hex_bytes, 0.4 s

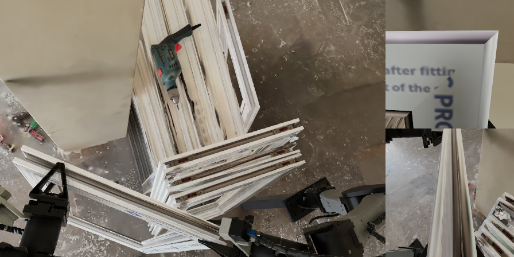R 183 628 -37, -85 46 24, 34 15 93, 35. L -108 627 74, 13 20 97, 8 -98 19, 51. Camera 1611, 23 94 27, 97 -24 0

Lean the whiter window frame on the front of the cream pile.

74A87E63989D6EC773FFF6B292474A83288E816E5B
